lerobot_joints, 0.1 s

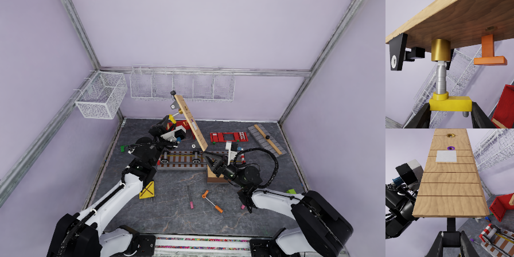R joints 37 89 32 73 -24 47, 298 0 275, 48 84 25, 74 -23 -63, 20. L joints -21 74 48 33 -3 59, 409 153 353, 94 -31 13, -6 -54 -84, 45. Camera -51 50 859, 64 1 -77, 3 -100 1
{"right_j1.pos": 36.9, "right_j2.pos": 88.8, "right_j3.pos": 32.1, "right_j4.pos": 72.9, "right_j5.pos": -23.7, "right_j6.pos": 47.0, "right_grip.pos": 22, "left_j1.pos": -20.8, "left_j2.pos": 73.8, "left_j3.pos": 47.8, "left_j4.pos": 33.5, "left_j5.pos": -2.8, "left_j6.pos": 58.7, "left_grip.pos": 49}

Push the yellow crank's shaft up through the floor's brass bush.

{"right_j1.pos": 36.8, "right_j2.pos": 88.7, "right_j3.pos": 32.1, "right_j4.pos": 72.8, "right_j5.pos": -23.9, "right_j6.pos": 47.1, "right_grip.pos": 0, "left_j1.pos": -23.3, "left_j2.pos": 75.1, "left_j3.pos": 51.0, "left_j4.pos": 31.8, "left_j5.pos": -5.5, "left_j6.pos": 58.9, "left_grip.pos": 0}
